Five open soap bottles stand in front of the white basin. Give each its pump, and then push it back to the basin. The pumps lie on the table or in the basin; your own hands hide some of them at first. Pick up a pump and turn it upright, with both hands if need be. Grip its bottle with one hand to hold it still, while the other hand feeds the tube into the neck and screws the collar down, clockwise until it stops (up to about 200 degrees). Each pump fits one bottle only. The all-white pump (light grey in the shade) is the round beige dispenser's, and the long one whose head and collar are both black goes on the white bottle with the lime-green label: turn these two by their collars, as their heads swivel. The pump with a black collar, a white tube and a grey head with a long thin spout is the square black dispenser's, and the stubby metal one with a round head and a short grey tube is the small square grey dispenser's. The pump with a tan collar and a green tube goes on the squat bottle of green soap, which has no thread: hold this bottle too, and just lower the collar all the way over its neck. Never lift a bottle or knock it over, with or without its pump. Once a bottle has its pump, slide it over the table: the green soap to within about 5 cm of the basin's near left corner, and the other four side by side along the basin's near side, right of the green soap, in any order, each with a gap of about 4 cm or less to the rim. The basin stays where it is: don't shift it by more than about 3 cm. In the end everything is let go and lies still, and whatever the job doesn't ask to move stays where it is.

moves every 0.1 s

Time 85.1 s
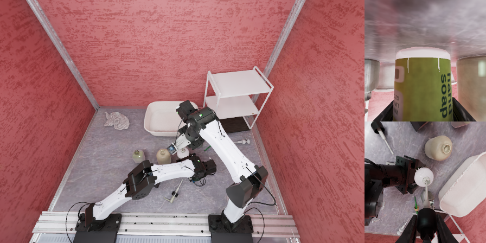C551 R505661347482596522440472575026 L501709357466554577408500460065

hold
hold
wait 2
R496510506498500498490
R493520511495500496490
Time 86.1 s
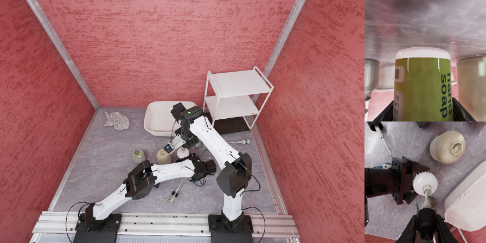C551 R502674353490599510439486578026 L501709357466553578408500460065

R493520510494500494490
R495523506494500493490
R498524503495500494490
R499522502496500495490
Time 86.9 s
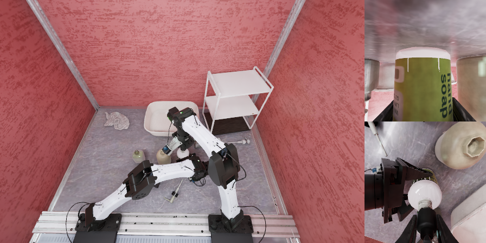C551 R500687355497600499437498578026 L501709357466553578408500460065

R500510500501486498490
R500508502502483498490
R499506503503481499490
R499506502503482499490
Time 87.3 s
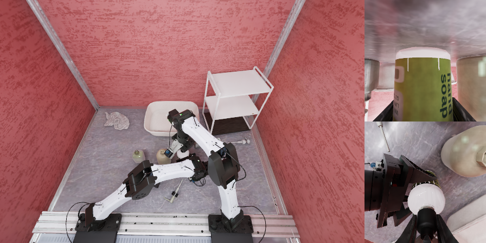C551 R500690355497600498428499569026 L501709357466553578408500460065

R499507502503484499490
R499505503503488499490
R500507502503492498490
R500510501502495498490
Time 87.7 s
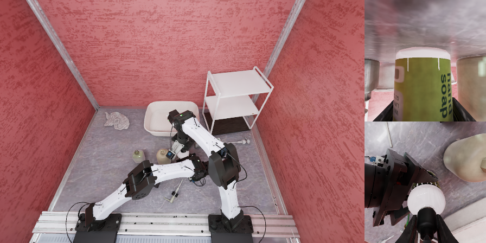C551 R501690355496600499421498561026 L501709357466553578408500460065

R501510501501496497490
R501510501501497497490
R500510501501498497490
R500510501500498497490
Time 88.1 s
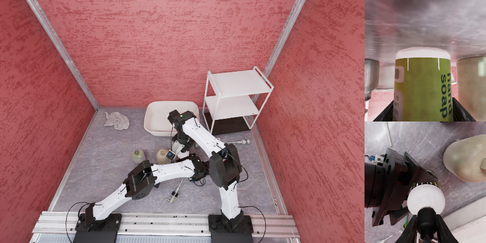C551 R501690355496600500420497560026 L501709357466553578408500460065

R501510501500498497490
R501510501500498497490
R501510501500498497490
R500510501500498497490
R500510501500499497490
R500510501500499497490
R500510501500499497490
R500510501500499497490
R500510501500499497490
R500512500500507497506
R500513500500515497500
R500513500499533497500
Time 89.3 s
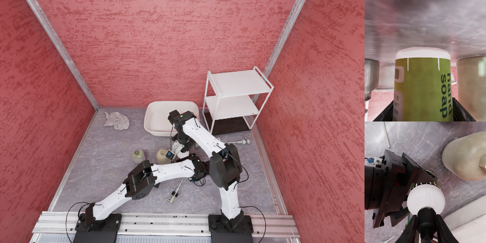C551 R501690355496600500422497563026 L501709357466553578408500460065

R501513500498549497500
R501512501498561497500
R501511501498567497500
R501510501498570497500
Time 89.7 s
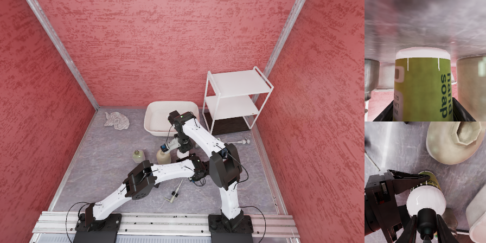C551 R500692355495600501462498592026 L501709357466553578408500460065

R501509501498571497500
R501508500498572498500
R501508500498573498500
R501508500498573498500
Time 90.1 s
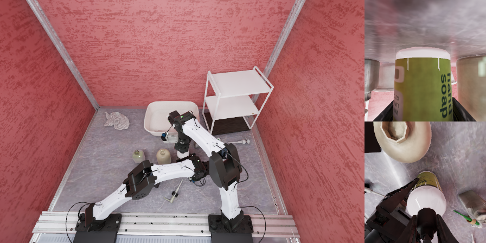C551 R500692356496600502535500594026 L501709357466553578408500460065

R501508500497573498500
R501508500497574498500
R501508500497575498500
R501508500497575498500
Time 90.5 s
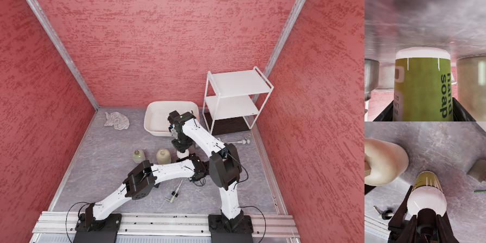C551 R500692357497600503580501560027 L500709357466553577408500460065

R501508499497578498500
R501507497497560499500
R500507496497541498500
R500507496497525498500
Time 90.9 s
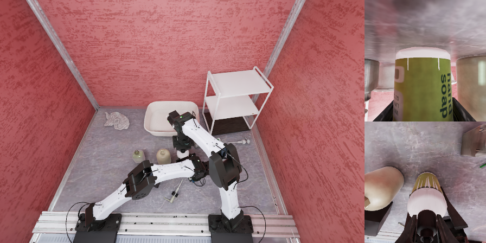C551 R500692358499600504599501511027 L500709357466553577408500460065

R500507496497517498500
R500507496497513498500
R500507496497511498500
R501507496497509498500
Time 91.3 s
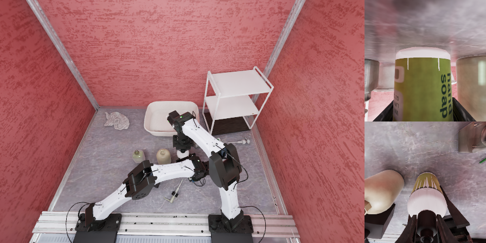C551 R500692358499600504600501503027 L500709357466553577408500460065

R501507497497508498500
R501507497497506498500
R501506497497504499500
R501507497497502499500
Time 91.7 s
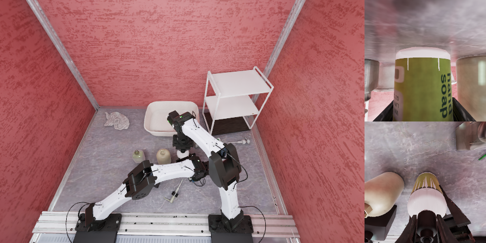C551 R500692358500600504600501498027 L500709357466553577408500460065

R501507497497501499500
R501507496497501499500
R501506496497519499500
R501506496497537500500
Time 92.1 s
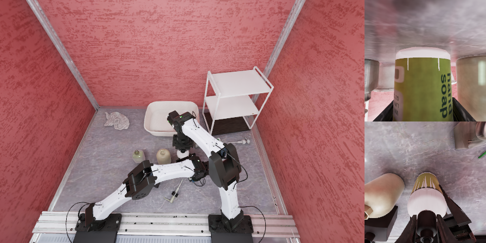C551 R500692358500600504600501495027 L500709357466553577408500460065

R501506497496553500500
R501506496496562501500
R500506496496565502500
R499506495496567502500
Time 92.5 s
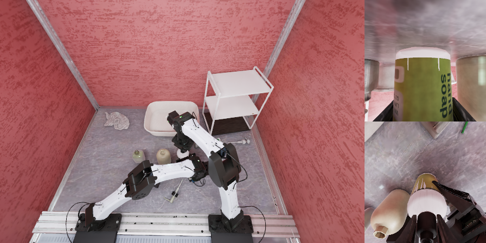C551 R502692358502600504585500447027 L500709357466553577408500460065

R498506495497551502500
R497505496497532502500
R497505497498516502500
R497505497498509502500
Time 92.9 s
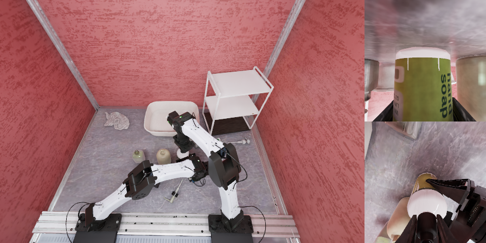C551 R502692357503600502557500418027 L500709357466553577408500460065

R497505497498506502500
R497505497498504502500
R497505498498503502500
R497505497498501502500
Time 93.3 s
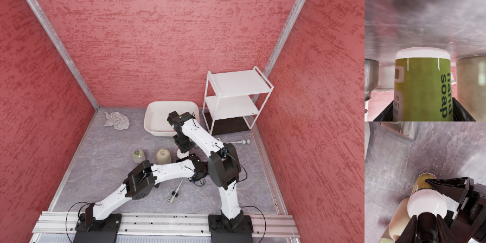C551 R502692357503600502554500416027 L500709357466553577408500460065

R497505497
R496505497
R496505497
R496504497
R497504498
R497505498498510502490
R497505497498520502490
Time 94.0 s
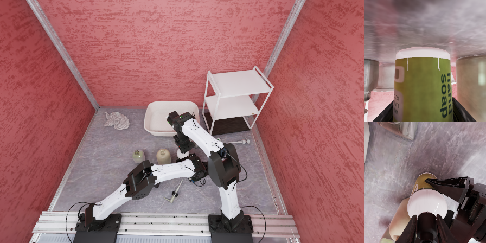C551 R502692357503600502552500415026 L500709357466553577408500460065

R496504497498529502490
R496505497498537503490
R496505498498532503490
R495505498498525504490
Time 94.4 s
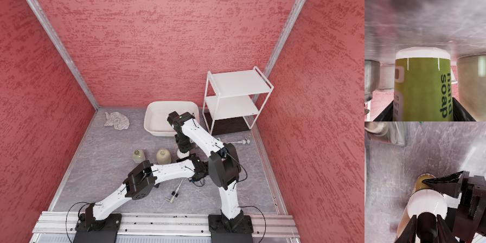C551 R503692357504600502534500406027 L501709357466553578408498461065

R494505498498518504490
R494505498498512504490
R494505498498509504490
R494504498498506503490
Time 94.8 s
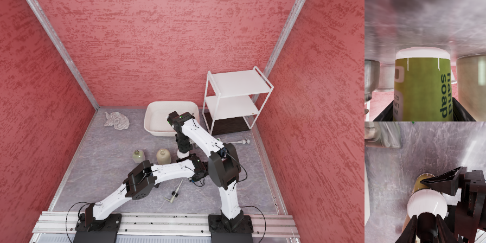C551 R503693357504600501526500403026 L501709357466553578408499461065

R494504498499505503490
R494504498499504503490
R495504499499504503490
R495504499499504503490
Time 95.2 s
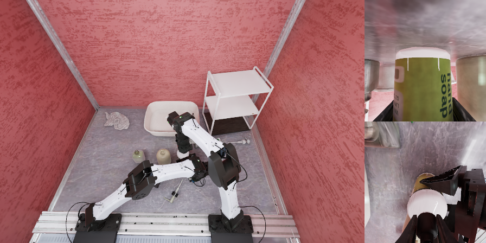C551 R503693357504600501525500403026 L501709356466553578408499460065

R495504499499504503490
R495504499499504503490
R495504499499504503490
R495504499499503503490
R495504499499503503490
R495504499499503503490
R495504499499503503490
R497502500499501501514
R500500500500500500513
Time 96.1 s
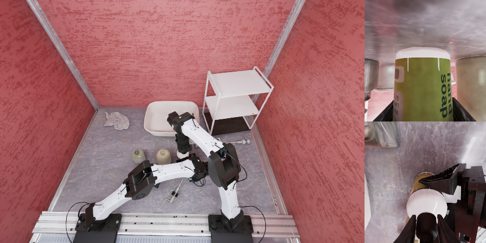C551 R502693356503600500521499402033 L500709356466553577409500459065

R500499500500497500509
R502495501502495499500
R503492500501489499500
R504489498500485498500
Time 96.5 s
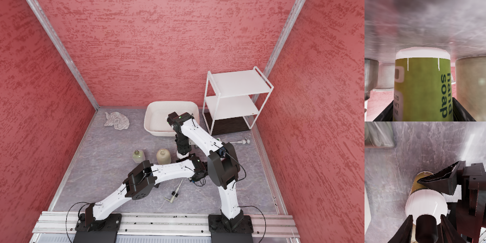C551 R502694356502600499520498402038 L500709356466553577409501459065

R505486497500480498500
R506483495499477498500
R504474498501474499505
R502465502503472500505
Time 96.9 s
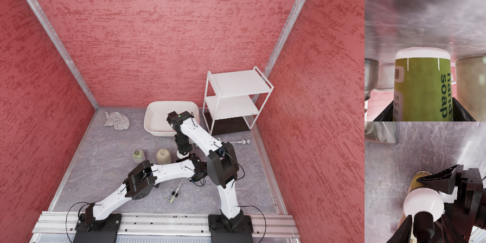C551 R502692356503600497532496405041 L500709356466553577409500460065

R501455504508472503517
R503450502511473504514
R505461498509479503507
R505466498509484503500
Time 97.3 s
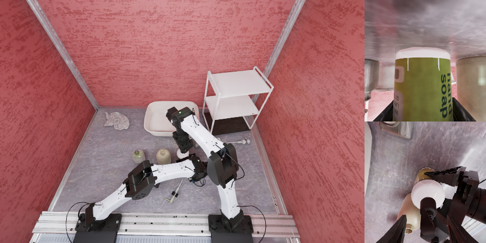C551 R501686357502600500545499411056 L500709356466553577408500460065

R504469499509487503500
R504472499508489502500
R504474500508490502500
R504474500507490502500
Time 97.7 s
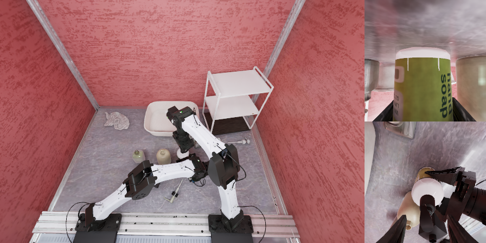C551 R501684357500600502549501413056 L500709356466553577408500460065

R504476500507491502500
R503482501506493501500
R503491501503495500500
R502499502501497499500
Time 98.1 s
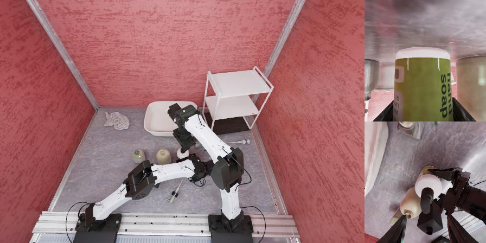C551 R502677356497600507554507416056 L500709356466553577408500460065

R501503502
R500504502
R500504502
R500504502
R499504502
R499504502
R499503502
R499503502
R500503502
